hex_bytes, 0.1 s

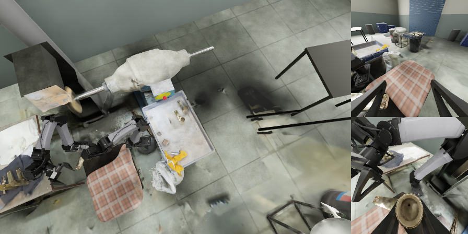R -610 1123 128, -90 43 8, 11 3 99, 38. L -669 1138 -37, 89 22 -41, -41 -3 -91, 92. Camera 1336, 1 95 30, 100 -1 0

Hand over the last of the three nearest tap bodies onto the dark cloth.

7D275E7CE7EF7EC7FDFFF7FE7E38068277FA7F600F
